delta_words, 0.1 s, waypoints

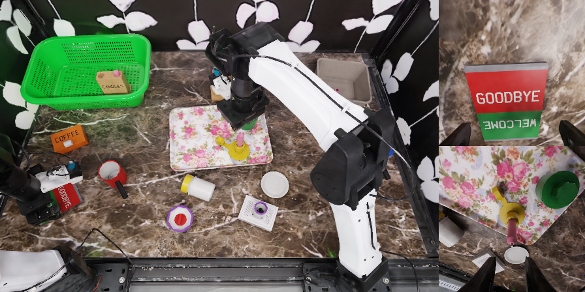R 60 565 350, 2 100 0, 81 -2 58, 32. L -428 685 187, 1 100 -1, 56 -2 -83, 92. Camera 719, 1 89 45, 100 -1 0

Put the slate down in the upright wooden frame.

R left 1 down 1 tipaway 0 open 1 L left 2 down 12 away 6 tipaway 1 ccw 1 open 1
